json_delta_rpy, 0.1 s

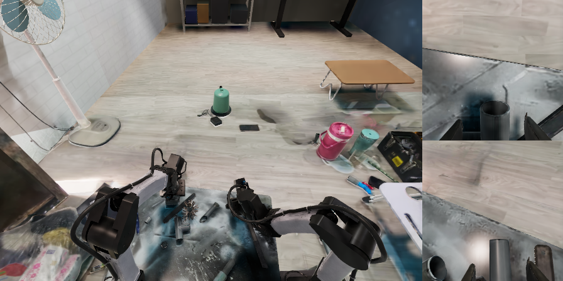R 322 -52 35, 72 35 -60, 32 -93 -16, 42. L 357 205 34, 26 0 -97, 4 -100 1, 52. Camera -84 55 848, 68 -2 -73, -3 -100 0

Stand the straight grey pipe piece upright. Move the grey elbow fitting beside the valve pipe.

{"right": {"position": {"x": 0.1, "y": 0.1, "z": -2.4}, "grip": 0.45}, "left": {"position": {"x": 0.1, "y": 0.1, "z": -2.9}}}
